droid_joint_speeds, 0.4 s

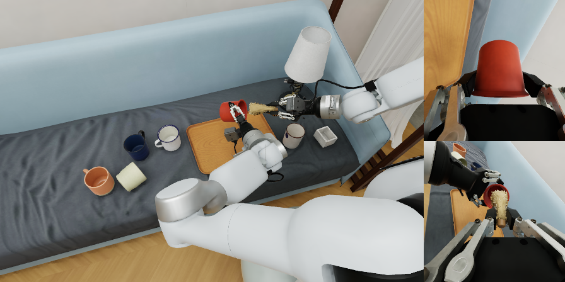R joints 24 54 -103 100 50 8 25, 531 32 257, 57 69 -44, 79 -33 51, 22. L joints 19 -54 59 -90 159 -42 44, 609 126 192, 95 -1 -32, 30 33 89, 83. Camera 12 406 974, 52 -17 -84, -31 -95 0

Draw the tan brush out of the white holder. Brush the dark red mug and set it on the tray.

[-0.01, 0.00, 0.02, -0.01, -0.01, 0.00, -0.01, 1.00, -0.07, 0.00, 0.09, 0.00, -0.09, 0.02, 0.06, 0.57]
